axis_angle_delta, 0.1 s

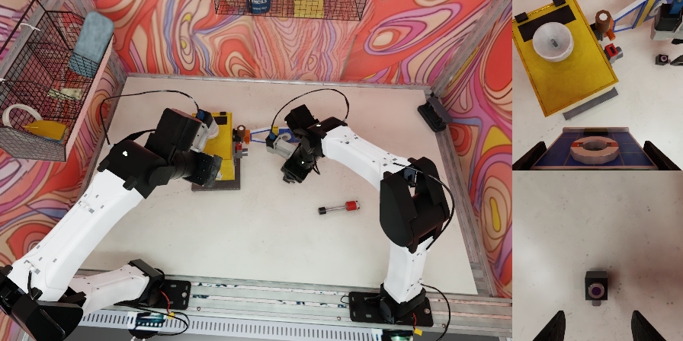R 351 -53 60, 12 22 -97, 87 -49 0, 51. L 269 174 231, 53 -20 -82, -35 -94 0, 78. Camera -87 24 853, 48 3 -88, 6 -100 0

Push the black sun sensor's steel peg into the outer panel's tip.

right position: -0.1 0.1 -0.4; rotation: -0.59 0.04 -0.81 0.3; gripper: 5.1
left position: 0.0 0.0 0.0; gripper: 3.6
